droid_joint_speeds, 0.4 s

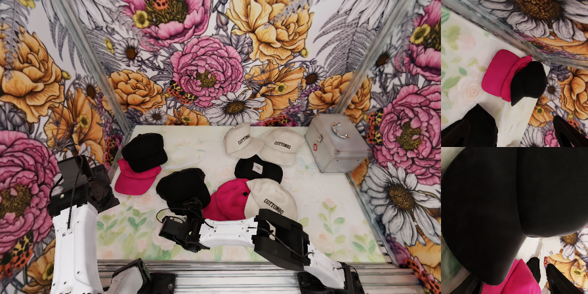R joints 75 136 97 -28 53 -33, 258 152 45, 84 2 -55, 54 11 83, 67. L joints 28 61 55 -45 0 -90, 262 441 211, 57 29 -77, 68 35 64, 93. Camera -61 58 795, 64 -1 -76, -1 -100 0

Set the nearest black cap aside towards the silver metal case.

[0.00, -0.01, -0.04, 0.06, 0.01, -0.03, 0.53, 0.00, 0.00, 0.00, 0.00, 0.00, 0.00, 0.00]
